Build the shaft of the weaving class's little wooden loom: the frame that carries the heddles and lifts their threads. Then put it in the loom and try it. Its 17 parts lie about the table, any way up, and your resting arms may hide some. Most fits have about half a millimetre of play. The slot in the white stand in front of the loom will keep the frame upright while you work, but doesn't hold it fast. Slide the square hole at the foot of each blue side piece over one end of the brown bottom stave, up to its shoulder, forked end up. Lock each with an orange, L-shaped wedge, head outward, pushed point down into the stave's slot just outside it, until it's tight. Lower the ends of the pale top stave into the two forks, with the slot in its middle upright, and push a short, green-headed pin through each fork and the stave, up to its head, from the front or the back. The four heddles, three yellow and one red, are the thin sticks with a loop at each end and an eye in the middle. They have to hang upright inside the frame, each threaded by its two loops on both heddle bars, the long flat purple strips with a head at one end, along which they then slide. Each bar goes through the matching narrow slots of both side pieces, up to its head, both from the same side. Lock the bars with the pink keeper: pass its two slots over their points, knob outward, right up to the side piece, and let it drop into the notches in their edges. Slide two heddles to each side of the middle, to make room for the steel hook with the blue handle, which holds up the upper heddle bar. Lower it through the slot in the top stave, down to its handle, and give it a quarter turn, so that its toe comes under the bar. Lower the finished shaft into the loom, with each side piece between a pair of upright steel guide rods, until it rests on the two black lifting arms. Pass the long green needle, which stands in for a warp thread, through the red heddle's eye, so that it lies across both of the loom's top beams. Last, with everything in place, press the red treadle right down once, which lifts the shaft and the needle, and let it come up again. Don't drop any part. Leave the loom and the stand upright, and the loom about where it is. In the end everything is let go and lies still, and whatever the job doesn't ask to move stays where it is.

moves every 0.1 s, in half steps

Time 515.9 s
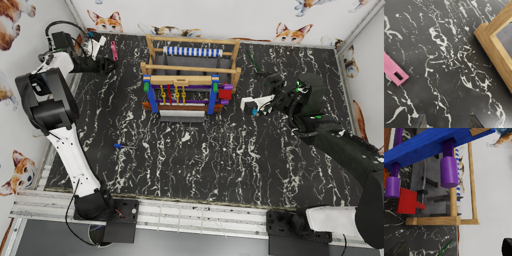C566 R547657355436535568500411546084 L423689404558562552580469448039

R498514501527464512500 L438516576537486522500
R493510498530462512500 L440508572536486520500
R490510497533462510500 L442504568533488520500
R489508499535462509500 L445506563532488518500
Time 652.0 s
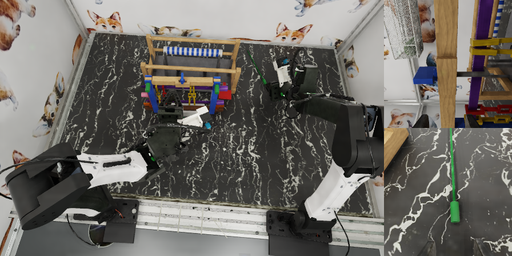C566 R579692380478566572596500529035 L487648343504500600500600500035

R486504518504500502500 L514498515502508499500
R484512528 L512498526502506499500
R480518533 L516492533502508499500
R482512526 L518488526502508496500
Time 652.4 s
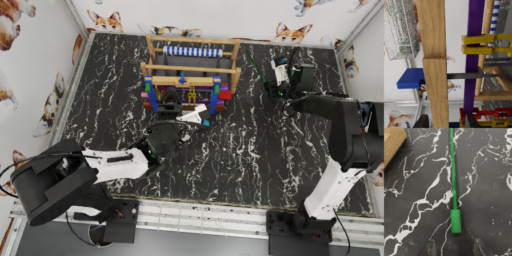C566 R578694383477566572595500530035 L486650347503501600499600499035

R488510524 L521480527504508495500
R494510522 L521482527504508495500
R496512524 L519484531502506496500
R495516519502502499500 L518484526502506496500
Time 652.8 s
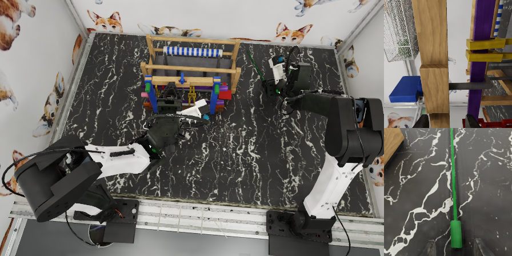C566 R577696386477565572595500530035 L486650351504501600499600499035

R495514516 L517484522504504495500
R495512516 L515488519
R495510516 L512490521503502498500
R494510515500502497500 L509484521504500495500
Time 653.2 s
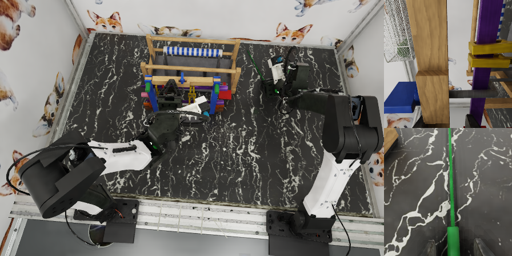C566 R578698388478565572595500530035 L486650353503501600499600499035

R494508512 L511484517
R493504508 L511484511
R494502505499502498495 L513484507
R494504502499500498495 L513486507
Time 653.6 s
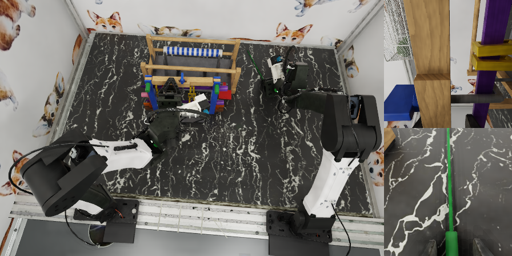C566 R578699389478565573596499529032 L486650354502501600499600499035

R494504502 L513486507
R494506499 L512486506
R494506499 L512486506
R494506499 L512486506
R494506499497500500494 L512486506502504496494
R494506499497500500494 L512486506502504496494
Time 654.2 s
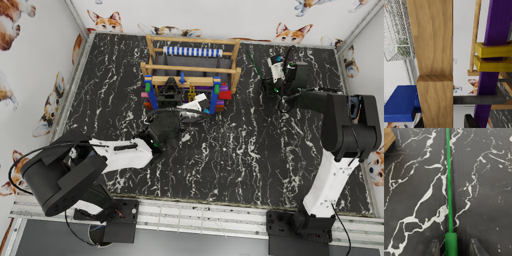C566 R578698390478565573596499529027 L486649355502500600500600500032

R494506499 L512488506
R493506498 L511490504
R493506498 L511492504
R495506496 L511492504
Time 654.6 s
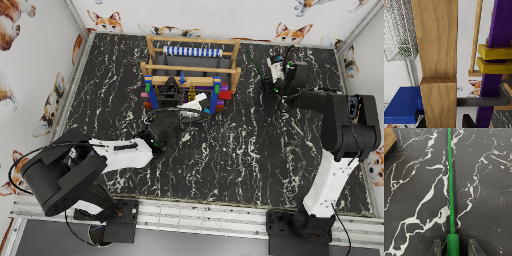C566 R577698390478565573595499530025 L486649355502500600500600500030

R498506497497502500494 L511492504
R499506498497502500494 L511492504
R499506498 L511492504
R499506498 L511492504
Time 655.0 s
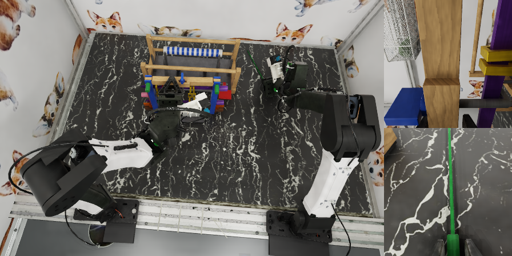C566 R577698390478565573596499530020 L487648355502500600500600500030

R499504498 L508494504
R498504497 L506500501
R498504497497502500480 L503504500498502501469
R498504497498500501480 L500504500498500501469
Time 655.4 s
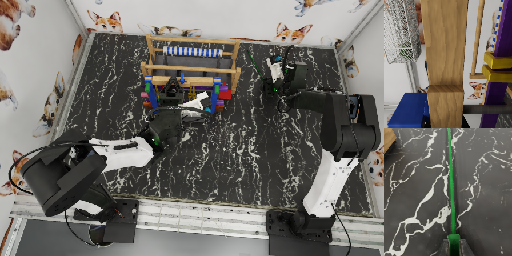C566 R577699390478565573596499529010 L488648355503500600500600500019

R499504498498500501490 L500500500500500500480
R498504497498500501490 L502500499500500500480
R499504498498500501490 L502500499500500500480
R499504498
R499504498
R498504497
R498504497
R499504498
R499504498
R499504498
R498504497
R498504497
R498504497
R498504497
R499504498
R499504498
R499504498
R498504497
R499504498
R498504497
R499504498
R499504498
R498504497
R499504498
R498504497
R499504498
R498504497
R498502497
R499500498500500500514 L500490500504500495490
R501498502500500500512 L500480500507500492490
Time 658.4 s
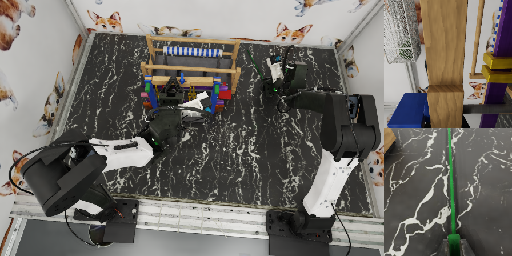C566 R577699390478565573596499529016 L488648355503500600500600500019

R500500500500500500510 L499464498510500487490
R499500498 L498450497513500485490
R500500497 L498436497515500481490
L498420497517500479490
